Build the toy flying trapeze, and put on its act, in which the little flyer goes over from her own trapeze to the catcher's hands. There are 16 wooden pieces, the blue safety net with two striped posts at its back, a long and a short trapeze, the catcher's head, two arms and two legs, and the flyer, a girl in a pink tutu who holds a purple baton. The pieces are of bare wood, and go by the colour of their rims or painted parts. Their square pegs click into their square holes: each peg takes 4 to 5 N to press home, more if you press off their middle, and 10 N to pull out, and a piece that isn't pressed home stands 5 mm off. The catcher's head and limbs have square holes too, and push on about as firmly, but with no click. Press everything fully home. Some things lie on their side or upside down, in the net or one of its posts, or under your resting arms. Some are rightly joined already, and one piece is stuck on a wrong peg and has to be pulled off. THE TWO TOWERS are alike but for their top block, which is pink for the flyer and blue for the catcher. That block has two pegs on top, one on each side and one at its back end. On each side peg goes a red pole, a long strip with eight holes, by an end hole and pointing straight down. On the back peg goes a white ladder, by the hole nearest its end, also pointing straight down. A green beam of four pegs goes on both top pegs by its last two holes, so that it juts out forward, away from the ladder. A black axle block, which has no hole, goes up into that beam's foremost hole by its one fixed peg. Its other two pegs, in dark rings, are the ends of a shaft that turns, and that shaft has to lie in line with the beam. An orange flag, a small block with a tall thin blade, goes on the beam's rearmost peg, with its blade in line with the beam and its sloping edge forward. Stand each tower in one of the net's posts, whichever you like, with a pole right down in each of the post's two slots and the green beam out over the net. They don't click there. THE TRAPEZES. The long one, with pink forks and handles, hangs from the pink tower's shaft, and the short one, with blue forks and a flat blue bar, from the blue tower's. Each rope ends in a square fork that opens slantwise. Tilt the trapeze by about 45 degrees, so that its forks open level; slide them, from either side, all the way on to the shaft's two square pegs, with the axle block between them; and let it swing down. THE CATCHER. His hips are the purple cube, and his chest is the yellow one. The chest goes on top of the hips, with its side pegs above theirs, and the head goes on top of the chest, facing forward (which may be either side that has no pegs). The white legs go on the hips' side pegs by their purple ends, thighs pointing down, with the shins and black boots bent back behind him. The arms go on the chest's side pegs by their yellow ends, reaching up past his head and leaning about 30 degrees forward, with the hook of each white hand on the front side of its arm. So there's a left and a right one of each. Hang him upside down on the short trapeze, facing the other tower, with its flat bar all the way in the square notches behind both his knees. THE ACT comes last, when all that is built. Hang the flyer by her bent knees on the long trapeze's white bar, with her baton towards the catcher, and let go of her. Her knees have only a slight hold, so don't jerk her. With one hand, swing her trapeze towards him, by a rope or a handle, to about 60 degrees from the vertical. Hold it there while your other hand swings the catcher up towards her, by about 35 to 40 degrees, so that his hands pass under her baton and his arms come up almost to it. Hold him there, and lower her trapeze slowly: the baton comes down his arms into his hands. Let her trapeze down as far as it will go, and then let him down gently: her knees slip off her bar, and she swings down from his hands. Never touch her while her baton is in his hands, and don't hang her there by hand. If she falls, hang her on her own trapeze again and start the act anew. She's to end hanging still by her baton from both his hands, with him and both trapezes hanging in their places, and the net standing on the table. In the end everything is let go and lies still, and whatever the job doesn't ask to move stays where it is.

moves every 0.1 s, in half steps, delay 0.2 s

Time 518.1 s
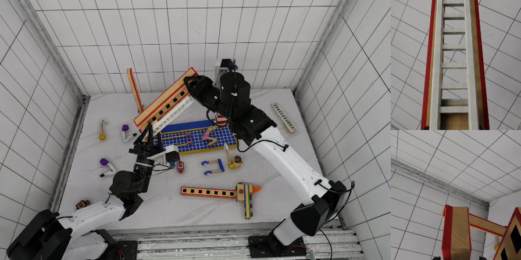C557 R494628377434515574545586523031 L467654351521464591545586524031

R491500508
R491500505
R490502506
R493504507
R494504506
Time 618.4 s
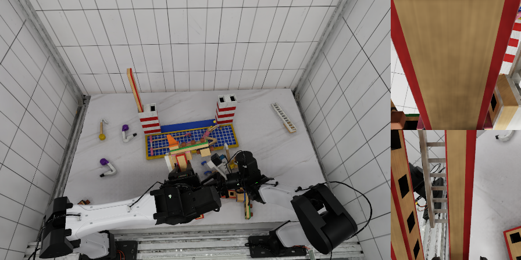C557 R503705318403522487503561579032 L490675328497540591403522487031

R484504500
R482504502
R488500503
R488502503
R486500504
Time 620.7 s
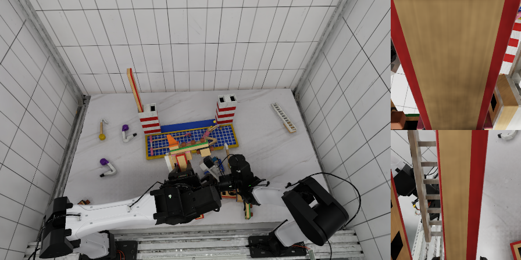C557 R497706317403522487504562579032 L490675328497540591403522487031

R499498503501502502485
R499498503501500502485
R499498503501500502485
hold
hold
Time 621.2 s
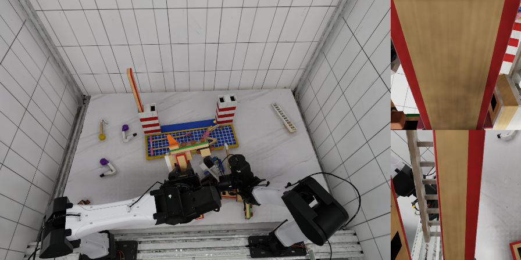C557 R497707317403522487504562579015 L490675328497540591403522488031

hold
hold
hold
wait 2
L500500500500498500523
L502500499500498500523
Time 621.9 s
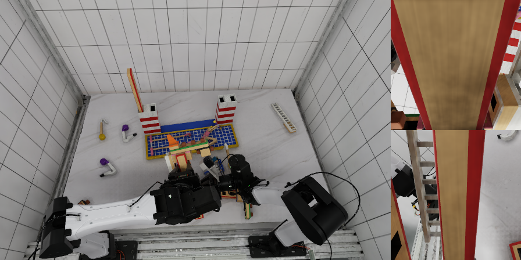C557 R497707317403522487504562579015 L490675328497540591403522488031

L502500499500500500520
R500494500
R500492500 L503504498
R500492500 L502504499
R500492500 L502498485
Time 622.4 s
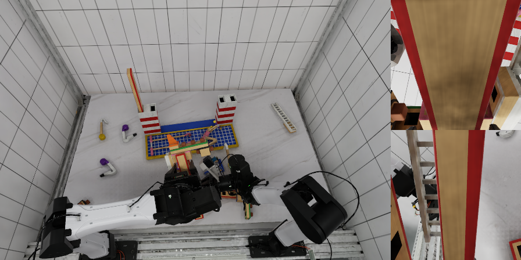C557 R497707317403523487505563577015 L490675328497539592403522487052

R499492498 L503492470
R499492498 L502480445
R499492498 L499474430
R500492500 L496484439498496504500
R500492500 L489498455497494507500
R500492500 L496498470496492498500
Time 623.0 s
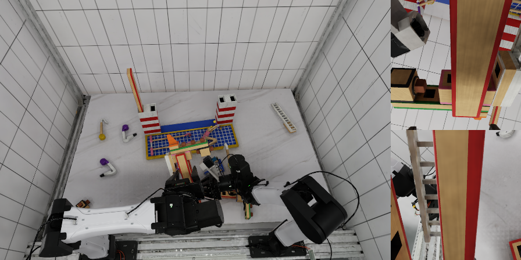C557 R497707317403523487505563577015 L494668316503539592404527492052

R499492498 L512488474496492486500
R499492498 L533476473492492472500
R500492500 L544474473488492465500
R500494500 L549474480482492462500
R500494500 L551478483474492462500
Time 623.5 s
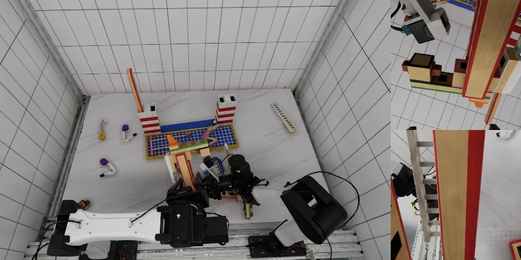C557 R497707317403523487504563578015 L499661312507540591411544488052

R499494498 L552486494466492464500
R500494500 L555492502461494467500
R500494500 L558500518456498471500
R500494500 L558506533454500474500
R499494498 L564510548454506474500
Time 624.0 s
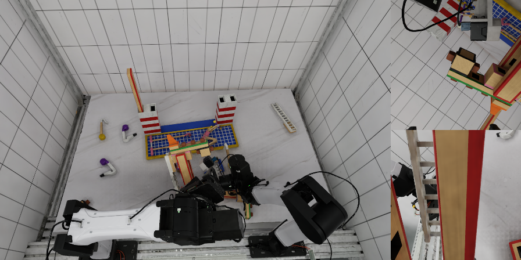C557 R497707317403523487504563578015 L508652311516549586427564477052

R499494498 L573514551457512475500
R499494498 L565522538464516482500
R500494500 L569522540468520482500
R500494500 L571522548471522480500
R500494500 L574516560474522476500
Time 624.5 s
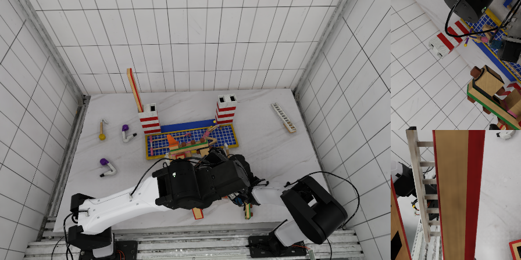C557 R497707317403523487504563578015 L515649322526562574439570463052

R499494498 L573514570477522474500
R499494498 L574514572481526472500
R500494500 L574512575482526471500
R500496500 L565510552486524478500
R500496500 L561510554488524477500
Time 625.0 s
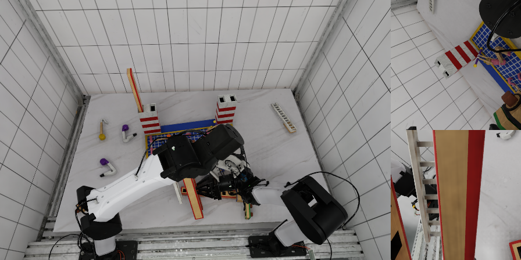C557 R497707317403523487504563578015 L522649338539565565447574458052

R500496500 L557512559490524476500
R500496500 L556512576489524471500
R499496498 L547512565493518476500
R499496498 L545514566494520475500
R500496500 L544512564495522473500
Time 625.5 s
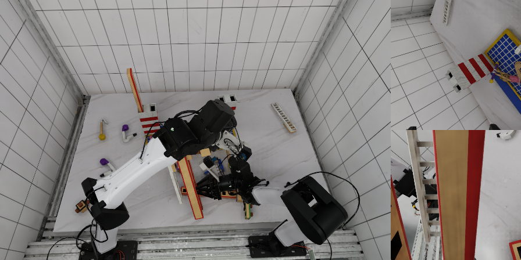C557 R497707317403523487504562578015 L526650353551561560455579458052

R500496500 L542516577494524471500
R500496500 L536526567494518478500
R500496500 L533536569493518481500
R500496500 L530534568494520478500
R499496498 L526532578495522473500
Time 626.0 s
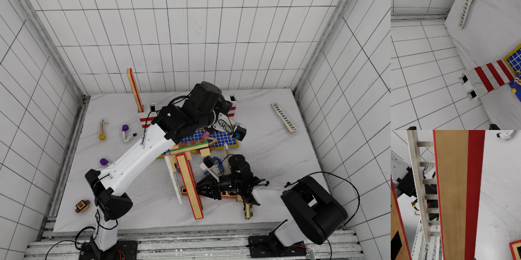C557 R497707317403523487504562578015 L526651366560555558464583458052

R499496498 L521532565495518477500
R500496500 L515538566494518478500
R500496500 L516540565493520476500
R500496500 L513544574493522474500
R499496498 L510544562494518478500
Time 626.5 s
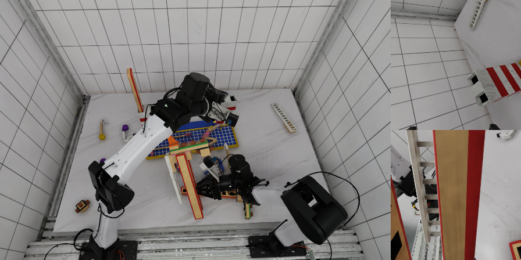C557 R497707317403523487504562578015 L526653378569547555473587459052

R499496498 L504550561491516477500
R499496498 L502550557490518476500
R500496500 L497552565489518471500
R500496500 L497550556488516477500
R500486504503502501490 L491558555486516478500
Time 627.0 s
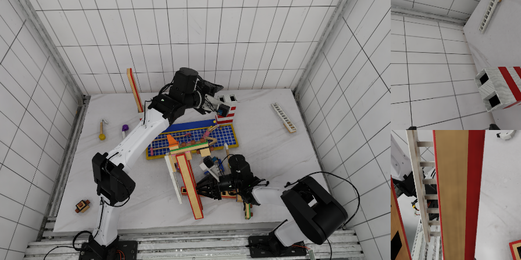C557 R497707317403523487504562578015 L522658391576540552482589458052

R504478510 L491560550484516474500
R506472513504506500490 L487564555485518472500
R503478512 L489560544485516476500
R507462526503510498490 L488570542484516477500
R513444541506516494490 L492578537483516475500
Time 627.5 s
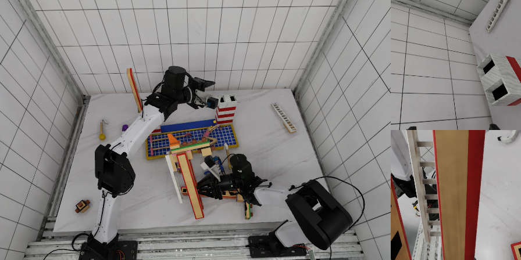C557 R498704317403522488504561579015 L516666403581533549492588454052

R519428554507522493490 L490584541481518472500
R513446541506518494490 L491574531482516478500
R517456536502518492490 L504572521484514482500
R525464537499522487490 L517562508485514483500
R534444547501528486490 L528562504487514482500
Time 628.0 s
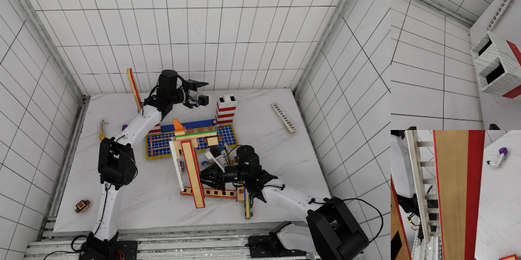C557 R501692324403523500513556582015 L512677411585527545501585447052

R525444541505524490490 L524564504487514487500
R528442539505524490490 L525560499487512489500
R536452539503526486490 L526552493489512493500
R544444546502532485490 L529542489491512494500
R535452537504526488490 L526540489492512495500
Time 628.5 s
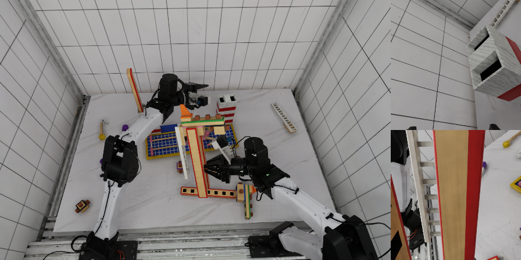C557 R506681330405528514526551582015 L514681413587524544505583445052

R536450536506526487490 L520542490491512496500
R541454540505528485490 L515544493492510498500
R548448548507532484490 L511542495492510498500
R551438553511534484490 L510542494492510498500
R552438555511536484490 L510542494492510498500
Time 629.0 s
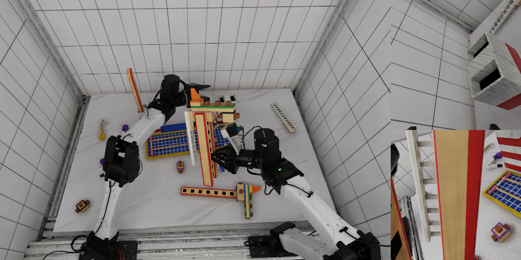C557 R514671338411533531544544578015 L516681413587523543506583445052

R548444555511534484490 L510542494492510498500
R547450562511536484490 L510542494492510498500
R547456570511536484490 L510542494492510498500
R547462577511536484490 L510538494492508498500
R545464585512536485490 L507528496495506499500
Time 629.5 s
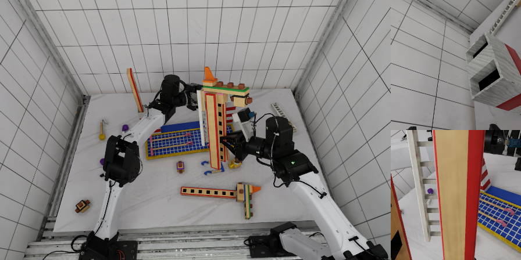C557 R523659349423536553563531571015 L517684412588523541505582443052

R543464589513534487490 L504510495
R543460593516534488490 L502498496
R531466570514526492490 L501496497
R530462573516526492490 L501498497
R528456581519528493490
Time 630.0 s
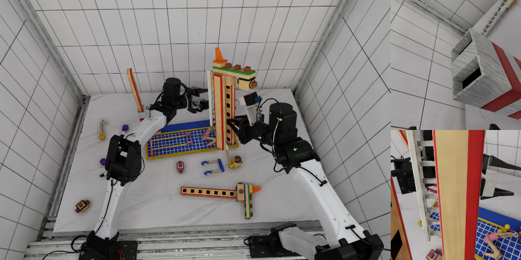C557 R530655362437539567577521560015 L517686412589523539505581442052

R533448600524532493490
R528450584523528495490
R529452586525528499490
R529448590528528499490
R532440607532532499490
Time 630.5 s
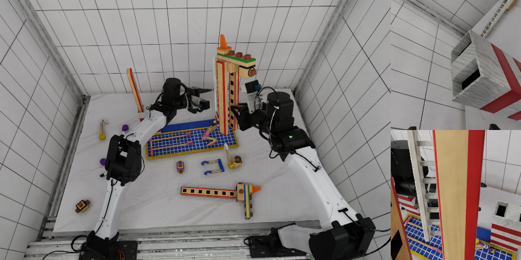C557 R533653375448538577585513551015 L517686412589523539504581442052

R528444588528528499490
R528444588532528502490
R527444591534530502490
R528442607539532502490
R524446586533528504490
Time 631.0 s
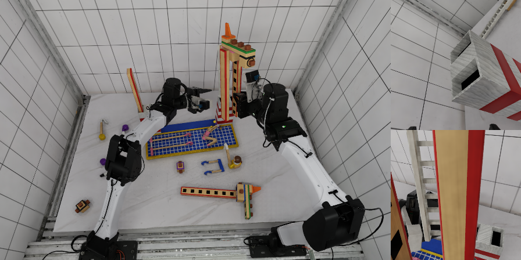C557 R536652388458532585591506542015 L517686412589523539504581442052

R523450584534528505490
R525450588540532508490
R523448591541532510490
R519472585541532510490
R517486569540528511490
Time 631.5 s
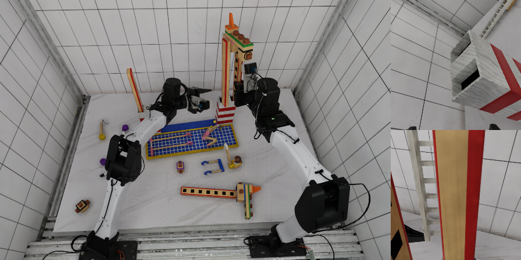C557 R539654405473520594596499528015 L517686412589523539504581442052

R511488557538526512490
R506486536531518512490
R503494524522514510490
R505498511518510510490
R504504510515508509490
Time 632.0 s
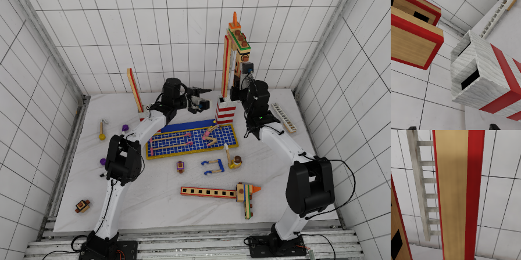C557 R540656413482507598598497519015 L517686412589523539504581442052

R502512511511508507490
R499514510509506506490
R499510510507506507490
R501510509507506507490
R501510509507506507490
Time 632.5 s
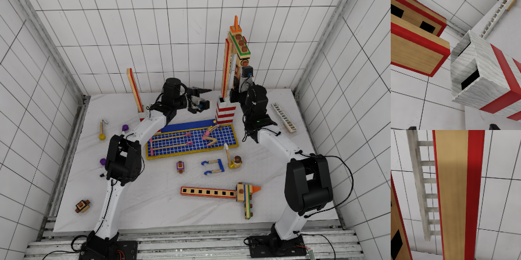C557 R541659413483504598598497518015 L517686412589523539504581442052

R501514509507506507490
R501516509504506507490
R500510507504506507490
R500504507504506507490
R500500507505506509490
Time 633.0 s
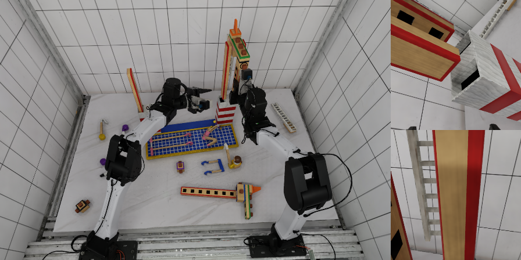C557 R541662413483504598598497517015 L517686412589523539504581442052

R500498507505504509490
R501500509504504507490
R501502509504504507490
R501502509504504507490
R500502507504504507490
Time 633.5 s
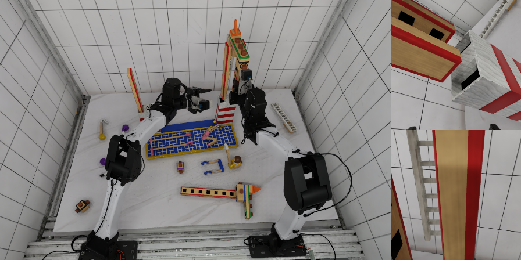C557 R541661413483502598598497517015 L517686412589523539504581442052

R501502509504504507490
R501502509504504507490
R501502509504504507490
R501504509504504507490
R501504509504504507490
R501504506501504506490
R502500503501504506490
R502498503501504506490
R502500503501504506490
R502500503501504506490
R502498503501504506490
R502500503501504506490
R502500503501504506490
R502500503501504506490
R502498503501504506490
R502498503503504505490
R502500503503504505490
R500500504503504505490
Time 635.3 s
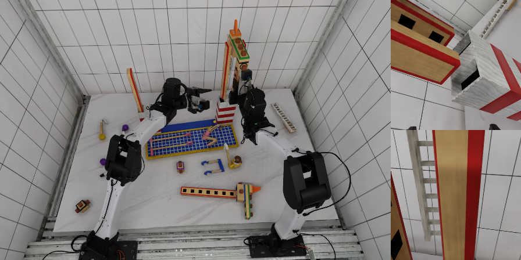C557 R541661413484502599599498517015 L517686412589523539504581442052

hold
R499504503
R499504503
R499502503
R498508501
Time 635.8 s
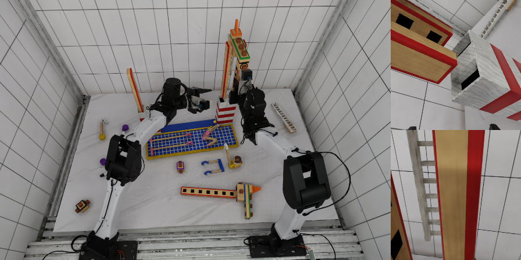C557 R541661414484501599599498516015 L517686412589523539504581442052

R498514501499504505490
R498518501499504505490
R498520501500504507490
R500520500500504507490
R500516500500504507490
R499508503501504506490
R499500503503504505490
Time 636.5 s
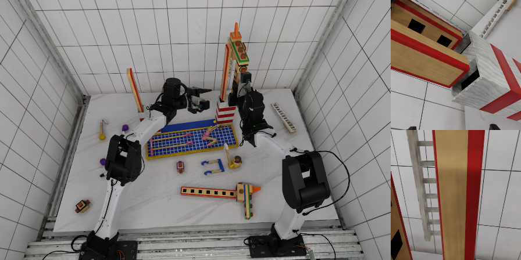C557 R541665413485503599599499515015 L517686412589523539504581442052

R499500503503504505490
R499500503501504506490
hold
hold
R499502503
